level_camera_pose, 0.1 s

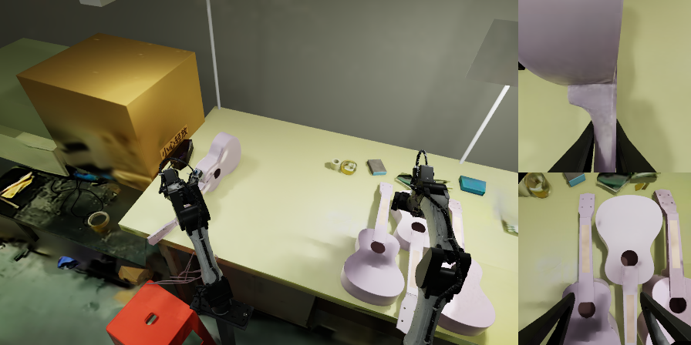R 545 933 738, 19 89 42, 92 -1 -40, 88. L -270 1076 938, 33 72 61, 87 3 -50, 23. Camera 1136, 0 71 71, 100 0 0
R636733435519589542592499460088 L433769484533572561587503450023

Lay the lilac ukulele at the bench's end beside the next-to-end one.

R638724426516588545593502464088 L433773481535574558587498451000
